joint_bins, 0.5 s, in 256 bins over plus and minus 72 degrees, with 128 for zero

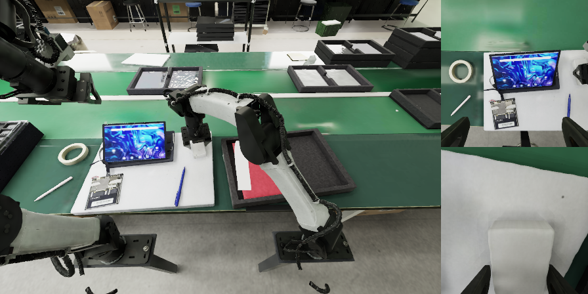R joints 45 143 128 -70 3 32, 363 68 39, 9 2 -100, 22 -98 0, 58. L joints 13 77 99 -83 5 11, 279 331 324, 49 2 -87, 3 -100 -1, 94. Camera -85 -16 588, 62 -1 -78, -2 -100 0

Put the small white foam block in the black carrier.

126 119 130 118 128 127 110 128 128 128 128 128 128 255
